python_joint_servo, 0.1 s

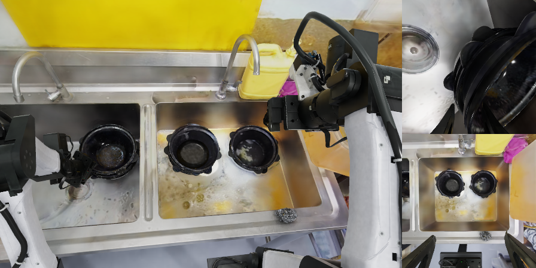R joints -13 79 98 -85 -6 -11, 278 -275 563, 44 1 -90, -1 -100 -1, 92. L joints 9 131 51 11 20 -51, 383 233 134, 39 -28 -88, 73 -48 48, 35. Camera -17 -1 1000, 51 -16 -84, -11 -99 12
right.servo_j([-0.227, 1.372, 1.716, -1.475, -0.098, -0.188])
right.gripper.move(0.092)
left.servo_j([0.161, 2.290, 0.885, 0.200, 0.354, -0.891])
left.gripper.move(0.035)

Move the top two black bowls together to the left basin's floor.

left.servo_j([0.161, 2.291, 0.884, 0.201, 0.354, -0.891])
left.gripper.move(0.000)
